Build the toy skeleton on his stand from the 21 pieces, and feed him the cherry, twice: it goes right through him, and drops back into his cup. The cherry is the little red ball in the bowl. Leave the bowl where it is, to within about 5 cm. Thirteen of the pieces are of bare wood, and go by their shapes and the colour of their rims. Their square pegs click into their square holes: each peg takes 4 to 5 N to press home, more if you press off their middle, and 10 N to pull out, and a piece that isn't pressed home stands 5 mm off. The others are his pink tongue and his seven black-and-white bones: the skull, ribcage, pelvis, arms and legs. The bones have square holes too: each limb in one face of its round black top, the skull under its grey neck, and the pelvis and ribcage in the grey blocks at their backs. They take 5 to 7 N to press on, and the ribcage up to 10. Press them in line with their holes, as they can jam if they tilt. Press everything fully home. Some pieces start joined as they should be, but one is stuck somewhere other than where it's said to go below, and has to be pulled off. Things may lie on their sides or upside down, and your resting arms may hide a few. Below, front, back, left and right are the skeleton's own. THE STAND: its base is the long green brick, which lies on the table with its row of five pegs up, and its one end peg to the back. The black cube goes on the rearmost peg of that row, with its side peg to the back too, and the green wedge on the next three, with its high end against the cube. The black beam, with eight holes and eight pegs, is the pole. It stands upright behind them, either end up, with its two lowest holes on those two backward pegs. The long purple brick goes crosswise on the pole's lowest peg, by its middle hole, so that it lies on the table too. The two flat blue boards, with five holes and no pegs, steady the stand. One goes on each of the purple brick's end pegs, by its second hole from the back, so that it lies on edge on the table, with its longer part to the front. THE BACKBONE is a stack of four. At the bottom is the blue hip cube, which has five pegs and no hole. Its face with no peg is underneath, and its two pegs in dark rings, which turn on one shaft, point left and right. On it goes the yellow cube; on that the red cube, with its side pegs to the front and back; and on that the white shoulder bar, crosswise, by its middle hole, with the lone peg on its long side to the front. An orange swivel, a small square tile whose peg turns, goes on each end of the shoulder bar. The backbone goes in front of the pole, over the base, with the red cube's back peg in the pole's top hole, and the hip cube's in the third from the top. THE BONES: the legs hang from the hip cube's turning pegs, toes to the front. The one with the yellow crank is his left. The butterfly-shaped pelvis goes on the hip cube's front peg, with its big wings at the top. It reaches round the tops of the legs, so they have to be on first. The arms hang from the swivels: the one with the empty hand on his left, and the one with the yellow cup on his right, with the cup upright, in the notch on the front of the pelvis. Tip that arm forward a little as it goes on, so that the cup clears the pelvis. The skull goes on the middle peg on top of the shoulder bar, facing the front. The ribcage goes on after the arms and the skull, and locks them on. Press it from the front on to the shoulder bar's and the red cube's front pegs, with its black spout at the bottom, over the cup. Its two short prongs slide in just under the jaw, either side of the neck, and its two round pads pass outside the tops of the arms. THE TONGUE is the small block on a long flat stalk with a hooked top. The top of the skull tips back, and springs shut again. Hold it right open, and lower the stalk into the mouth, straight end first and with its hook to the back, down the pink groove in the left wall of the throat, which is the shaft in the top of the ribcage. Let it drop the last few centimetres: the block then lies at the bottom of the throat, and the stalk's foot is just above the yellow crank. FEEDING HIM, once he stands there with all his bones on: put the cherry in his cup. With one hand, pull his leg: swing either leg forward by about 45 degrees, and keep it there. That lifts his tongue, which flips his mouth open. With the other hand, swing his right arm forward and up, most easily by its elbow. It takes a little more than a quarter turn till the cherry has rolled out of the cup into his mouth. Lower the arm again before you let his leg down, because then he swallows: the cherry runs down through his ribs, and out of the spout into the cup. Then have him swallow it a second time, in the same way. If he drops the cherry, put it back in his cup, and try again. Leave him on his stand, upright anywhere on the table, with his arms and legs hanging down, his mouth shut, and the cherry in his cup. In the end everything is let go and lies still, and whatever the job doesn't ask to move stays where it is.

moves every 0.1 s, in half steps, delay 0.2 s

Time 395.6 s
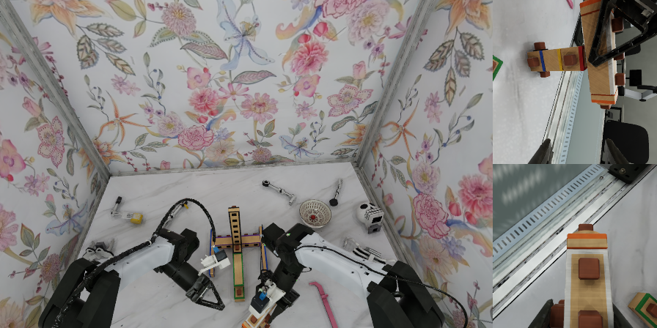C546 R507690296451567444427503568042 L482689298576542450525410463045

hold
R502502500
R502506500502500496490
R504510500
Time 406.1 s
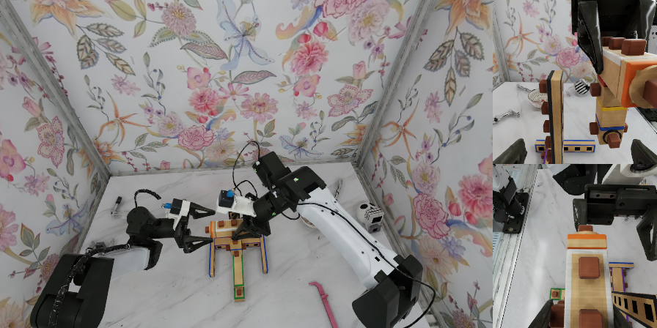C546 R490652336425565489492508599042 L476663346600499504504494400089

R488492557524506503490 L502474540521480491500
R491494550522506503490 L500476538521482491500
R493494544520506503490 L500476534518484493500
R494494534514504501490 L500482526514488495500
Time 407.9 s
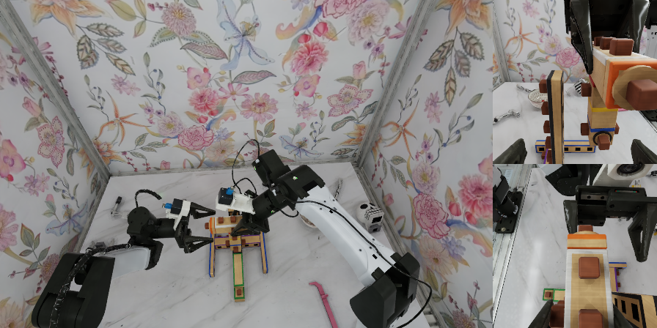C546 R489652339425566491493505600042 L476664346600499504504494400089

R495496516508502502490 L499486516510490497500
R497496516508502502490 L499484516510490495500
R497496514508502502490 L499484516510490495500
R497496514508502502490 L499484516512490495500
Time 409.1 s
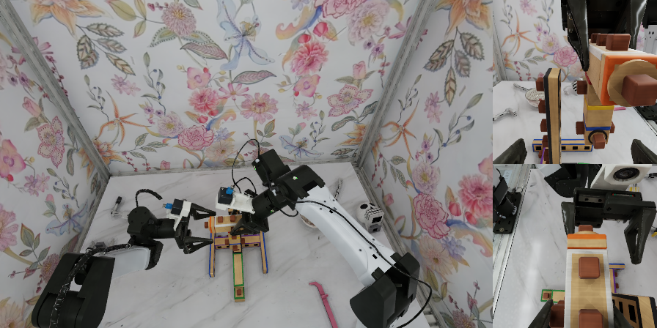C546 R489651339425565492493504600042 L476664345600499503502493400089

R500498508 L499490514508492497500
R500498506 L499490514508492497500
L499490514508492497500
L499490514508490497500
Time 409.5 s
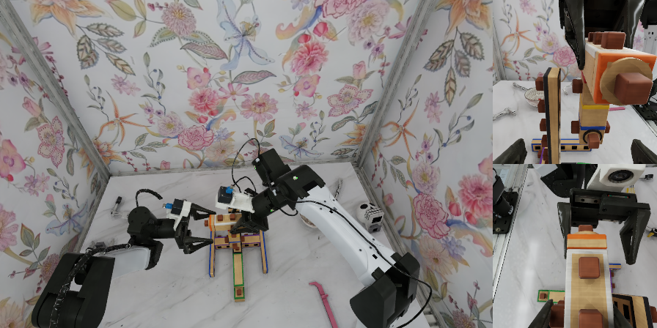C546 R489651340425565494494502600042 L476664345600499502502492400089

L499490516508490497500
L499490516508490497500
L499490516508490497500
L499490516508490497500
L499490516508490497500
L499490516508490497500
L499490516508490497500
L499486520510488495500
L499482520514488495500
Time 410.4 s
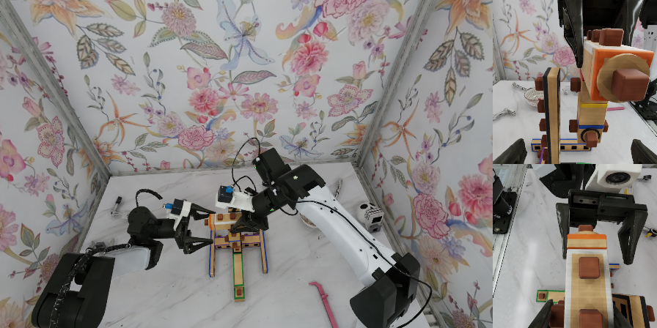C546 R489651341424565494494501600042 L476664345600499503503493400089

L499486516510490497500
L499490514508494497500
L499492510506496498500
L499492510506496498500
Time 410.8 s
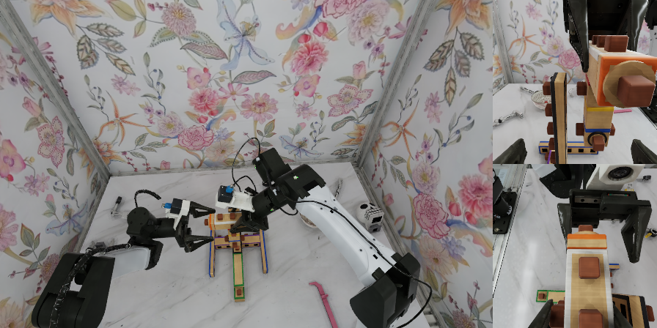C546 R489651341424565495494501600042 L476663347600498506506496400089

L499494510
L499494510
L500494508
L500494508
L500494508
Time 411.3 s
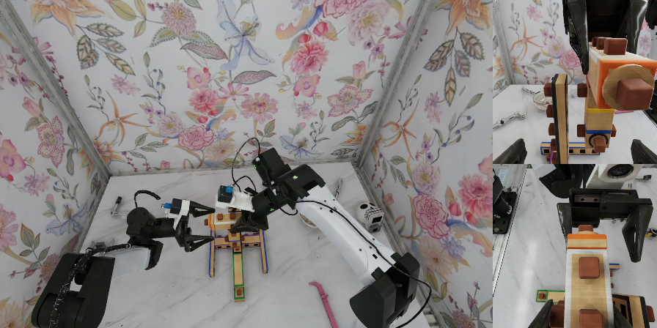C546 R489651341424565494494501600042 L476663347600497507507497400089

L500494508
L500494506
L500494506
L500494506
L500494506
L500494506
L500494506
L500496506
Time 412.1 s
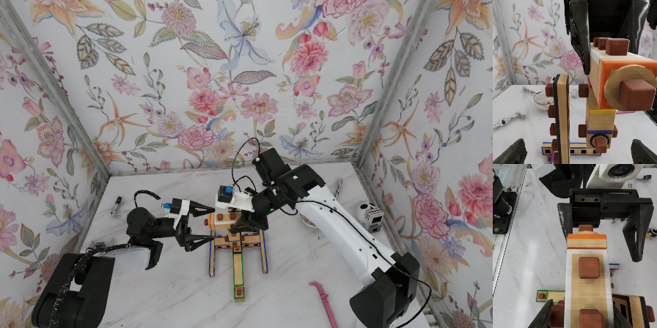C546 R489651341424565494494501600042 L476662347600497508508497400089

L500496504
hold
hold
hold
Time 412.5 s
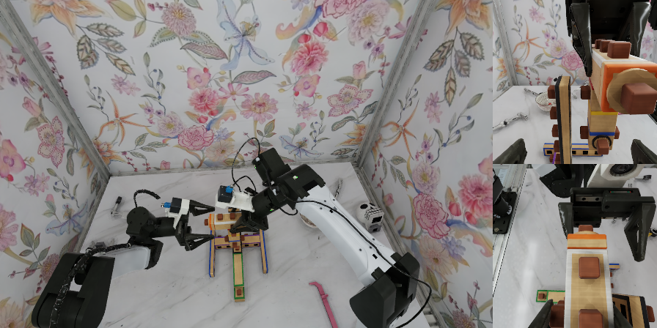C546 R489651341424565494494501600042 L476662348600497508508498400089

R502502504
R503502510
R503502516500502498490
R503502512
R502500504
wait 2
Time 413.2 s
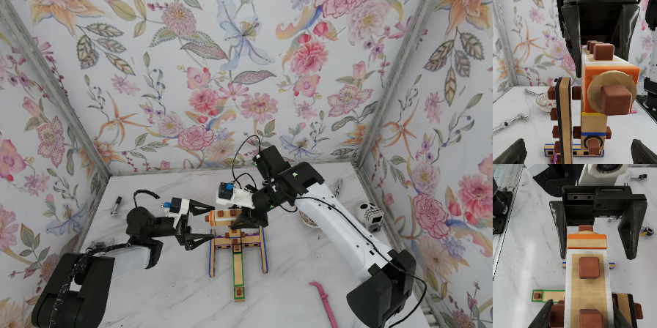C546 R489651344425565496495501600042 L476662348600497508508499400089

R502502498
R502504498
hold
hold
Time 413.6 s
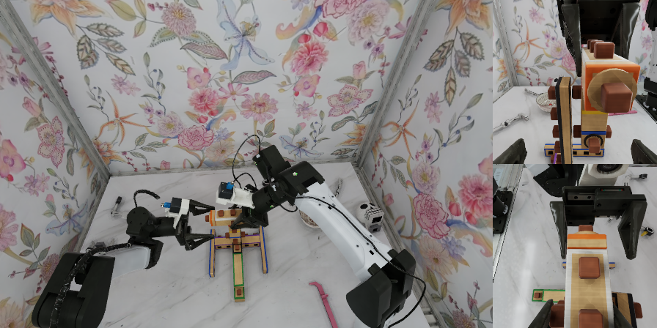C546 R489651344425566495495501600042 L476662348600497508508499400089

hold
R502500504
R501500510
R501500510
R500500504
R500500500
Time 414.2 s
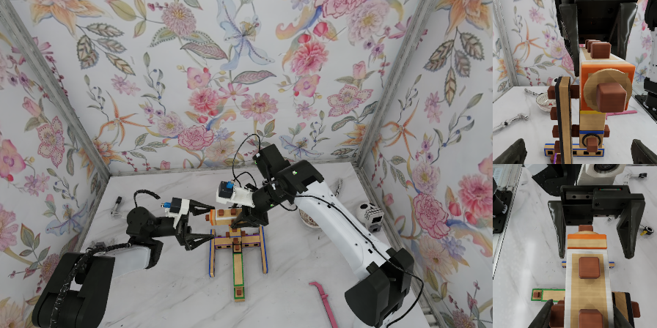C546 R489651345425566495495501600042 L476662348600497508508498400089

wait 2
R500498502 L514500501
R500498504 L528498502
R500500506 L540498502
R500500506 L544500503
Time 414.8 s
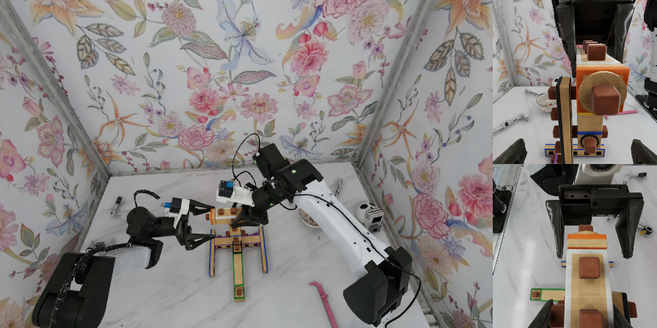C546 R489651345425566495495501600042 L478661348600496508508500400089

L540502504
L534502506
L528504506
L518504505
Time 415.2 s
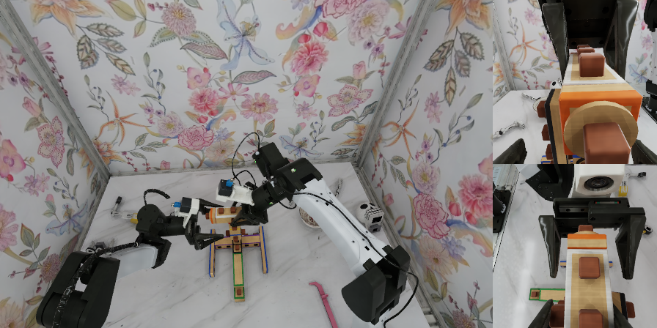C546 R489651346425566495495501600042 L484661348600496507507500400089

L516504505
L516504503
L520504503
L520504501
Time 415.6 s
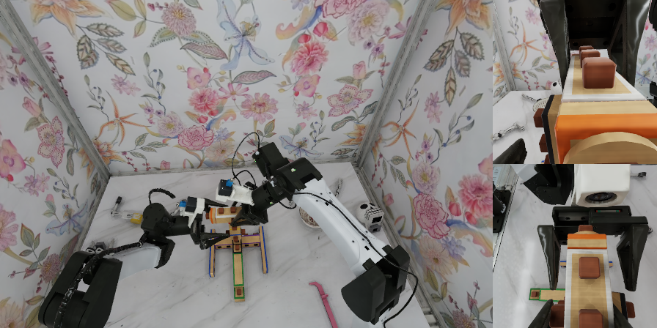C546 R489651346425566495495501600042 L487661348600496508508500400089

L518504501
L512504501
L508504500
L504504502
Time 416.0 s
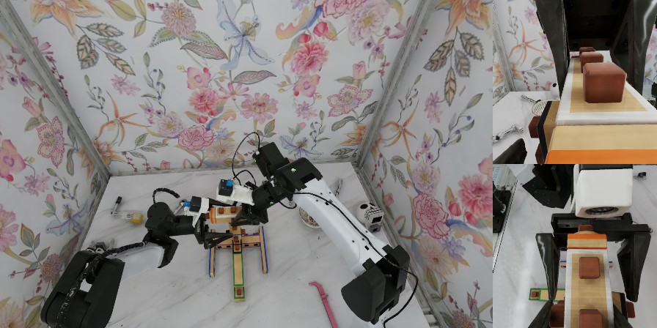C546 R489651346425566495495501600042 L490661348600496508508500400089

L502504500
L502504500
L502502498
L502502498
L502502498
L502502498
L502502498
hold
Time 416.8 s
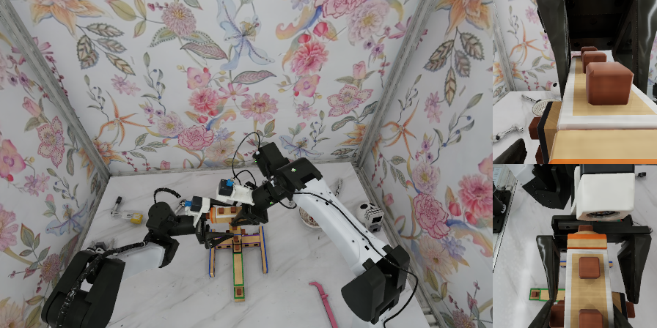C546 R489651346425566495495502600042 L490661349600497508508499400089

hold
hold
L502498502500500498492
L500498504500500498492
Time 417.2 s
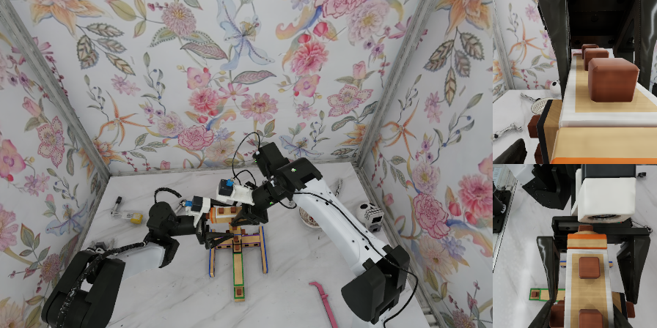C546 R489651346425566495495502600042 L490662348600497508508498400089

L500498504502500498484
L500498502502500498484
R500500504 L500496502502500498484
R500500506 L500496498502502498484
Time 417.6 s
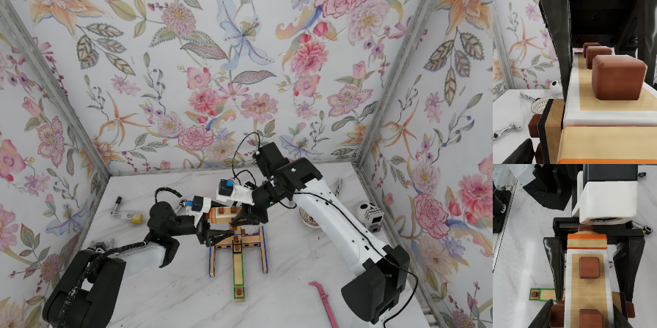C546 R489651346425566495495502600042 L490662349600497509509498400069

R500500506 L500498496502504500484
L500498494502504500484
L498498496500504500484
R500500496 L498498498500502500484
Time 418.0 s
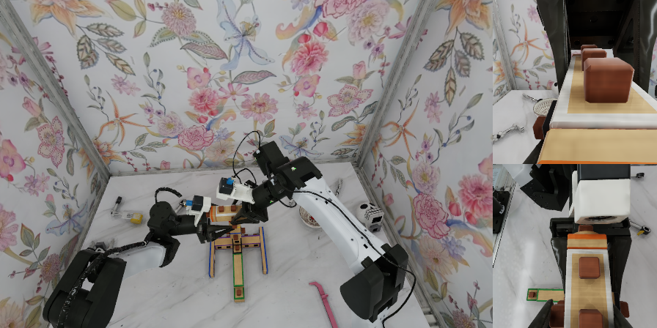C546 R489651347425566495495501600042 L490661349600497509509499400048

L498498498500502500484
R500500496 L498498498500502500492
L498500498498502500492
L498500498498502500492
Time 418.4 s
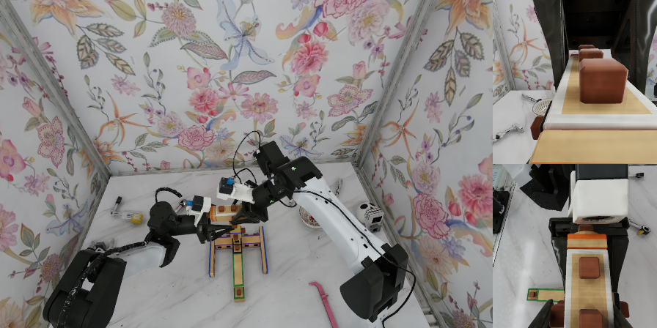C546 R489651347425566495495501600042 L490661349600497509509499400047

hold
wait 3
R500502498500500500516 L500500498500502500514
R500502500500500500516 L502502498500500500507
R500502500500500500515
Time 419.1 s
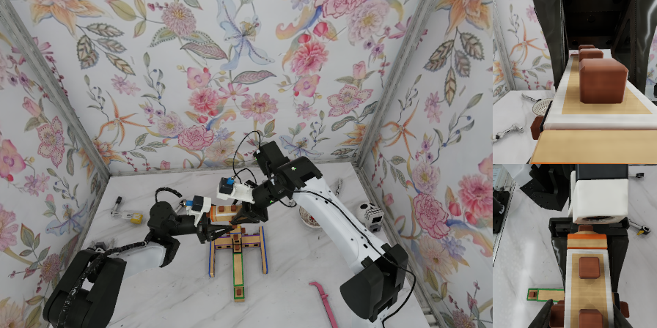C546 R489651347425566495495501600049 L490661349600497508508499400053

hold
R522482501 L480502501
R542464503 L460504500
R560448502 L444504495
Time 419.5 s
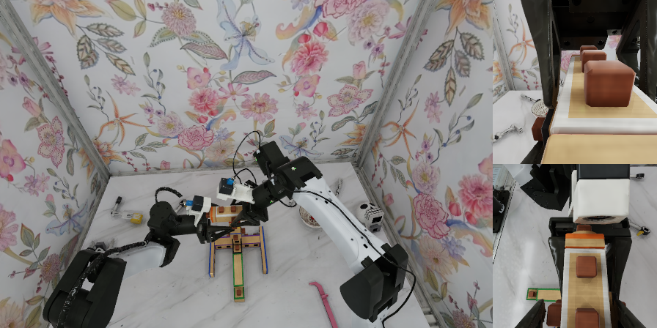C546 R489651347425566495494500600057 L490661349600497508508499400054

R566448496492500500500 L435504490
R561452488490504499500 L453502487
R557452486488508501500 L475498484
R543466481486508501500 L491496483
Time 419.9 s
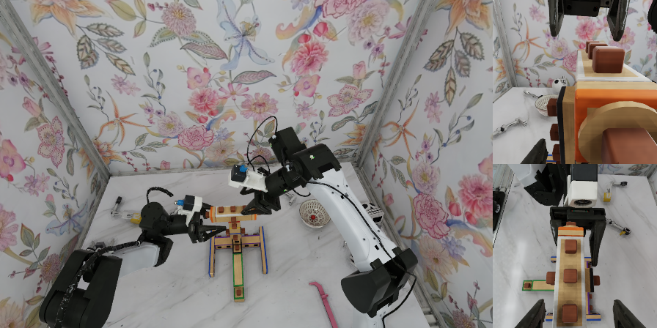C546 R499638351423564502497493600057 L482662350599497510510497401054

R546478503486518497536 L495496484
R553496523484530493536 L497498486
R563518544481540487518 L497498488
R571534555479548481500 L497498488
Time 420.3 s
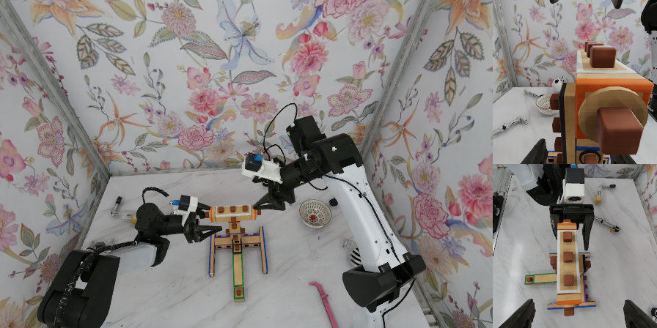C546 R507631353423563510507493600092 L482662350600497508508498400054

R551538543481538481500 L497498488
R551544543481538479500 L497498488
R557548548483540477500 L497498488
R554544541485536479500 L497498488
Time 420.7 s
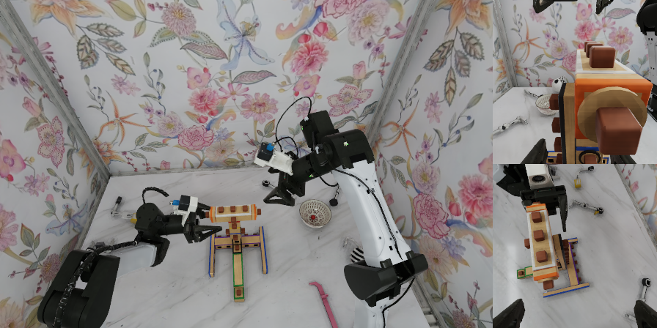C546 R515634360431570519523496597092 L482662349600497508508498400054

R561548544485538479500 L497496490
R565552546485540477500 L496494494
R558550542485536479500 L498494496
R563558546483536477500
